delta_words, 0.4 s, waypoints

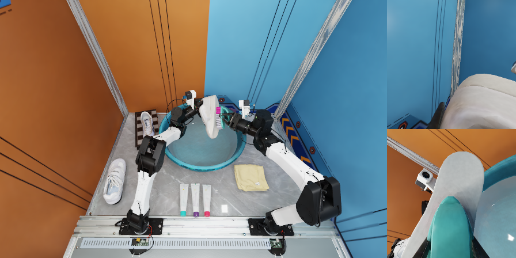R 140 551 529, -79 10 60, 40 83 39, 44. L 75 549 658, 82 -40 41, 41 -7 -91, 15. Camera 882, 0 77 64, 100 0 0

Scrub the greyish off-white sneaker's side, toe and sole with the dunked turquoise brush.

R left 13 down 2 near 67 tipaway 1 cw 3 close 10 L left 1 away 2 tipaway 0 close 15
